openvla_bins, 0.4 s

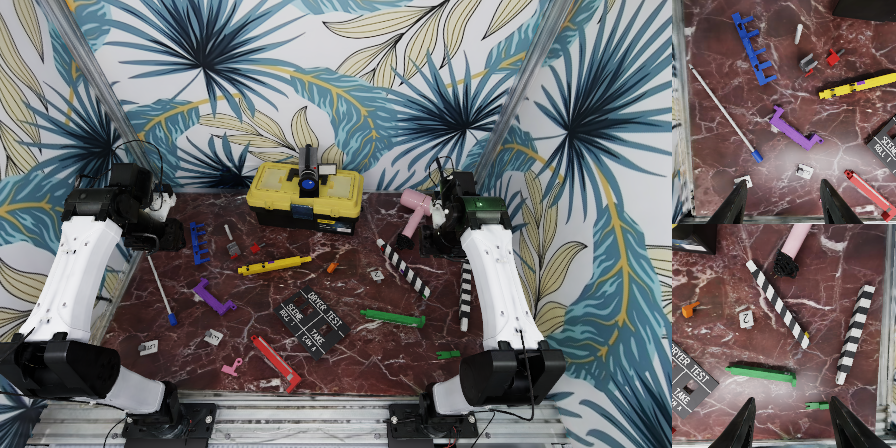R 229 61 762, -1 33 94, 100 2 1, 51. L -385 45 757, -1 31 95, 100 2 1, 51. Camera 898, 2 -62 -79

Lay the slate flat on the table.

112 138 135 119 127 130 143 146 138 134 119 129 127 143
